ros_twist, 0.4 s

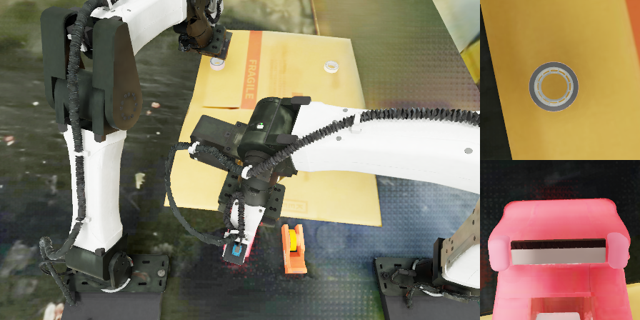R 97 57 104, -18 10 -98, 27 96 5, 51. L 538 151 110, 46 -15 -88, -29 -96 1, 77. Camera -38 75 596, 46 -1 -89, 1 -100 2

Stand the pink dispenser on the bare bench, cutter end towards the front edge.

right_twist: {linear: {x: -0.040, y: 0.012, z: -0.117}, angular: {x: 0.00, y: 0.00, z: 0.35}}
right_gripper: {position: 0.037}
left_twist: {linear: {x: 0.000, y: 0.000, z: 0.000}, angular: {x: 0.00, y: 0.00, z: 0.00}}
left_gripper: {position: 0.078}
